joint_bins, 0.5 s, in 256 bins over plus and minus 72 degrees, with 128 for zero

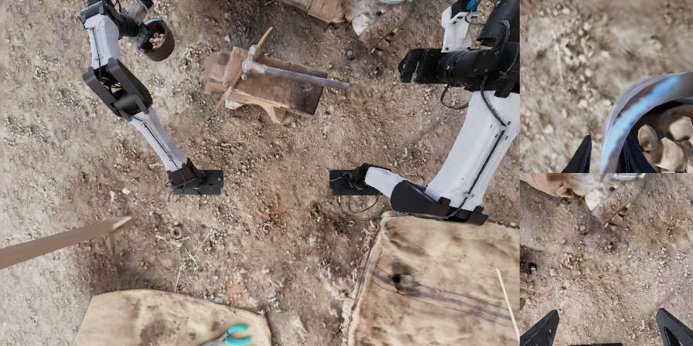R joints -13 77 97 -83 -6 -10, 279 -346 300, 46 0 -89, -2 -100 -1, 95. L joints 22 144 127 -49 15 64, 555 483 56, 47 -9 -88, -64 -72 -27, 33. Camera 15 13 851, 1 6 -100, 0 -100 -6

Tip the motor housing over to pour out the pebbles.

128 128 128 128 128 128 255 128 128 128 128 128 128 88
